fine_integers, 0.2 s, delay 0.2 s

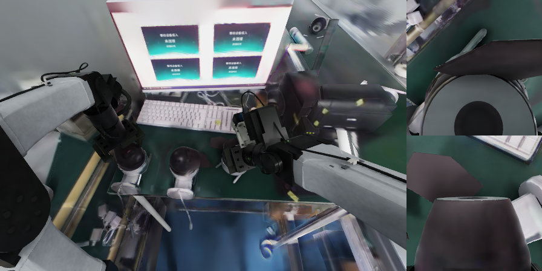R 338 -79 94, 51 22 -83, 37 -93 -1, 80. L 334 266 99, 1 1 -100, 74 -67 0, 80. Camera 51 5 553, 61 5 -79, 5 -100 -3
33794,-7862,9362,-28411,-5444,-8598,8007,33363,26591,9946,-28679,-12796,-223,7963

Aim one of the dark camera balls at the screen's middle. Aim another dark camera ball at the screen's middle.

32622,-8452,8132,-27645,-4909,-10496,6788,32492,26450,8491,-31190,359,161,6822
